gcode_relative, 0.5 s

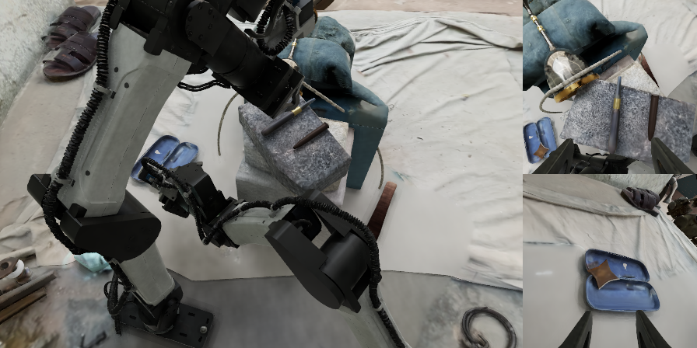R 268 324 90, 47 80 -38, 84 -27 47, 40. L 291 86 402, 52 -30 -80, -51 -86 0, 70. Camera -116 -17 782, 54 17 -82, 29 -96 -1

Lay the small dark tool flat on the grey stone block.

T1 G91 G1 X0.0 Y0.0 Z0.0 A0.0 B0.0 C0.0 S40.0
T2 G91 G1 X-0.1 Y0.3 Z-1.0 A0.2 B0.3 C0.0 S70.3
